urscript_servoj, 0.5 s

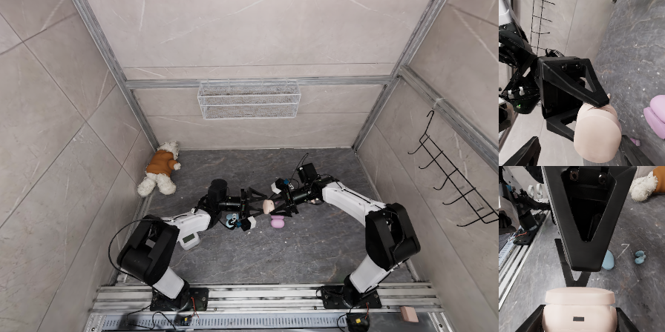R joints 21 98 66 -34 -63 -52, 286 -39 163, -14 90 -41, 98 7 -18, 60. L joints -26 93 42 31 59 91, 285 2 181, 4 -99 -16, -29 14 -95, 70. Camera -92 46 875, 63 0 -77, -1 -100 -1
servoj([0.3693, 1.7183, 1.1499, -0.5886, -1.0912, -0.9094]) # right
rq_move(92) # right
servoj([-0.4556, 1.6290, 0.7404, 0.5406, 1.0303, 1.5872]) # left
rq_move(63) # left

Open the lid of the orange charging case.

servoj([0.3209, 1.6507, 1.0944, -0.7019, -0.9061, -0.7646]) # right
rq_move(133) # right
servoj([-0.3392, 1.3924, 0.5976, 0.3677, 0.8686, 1.3451]) # left
rq_move(72) # left
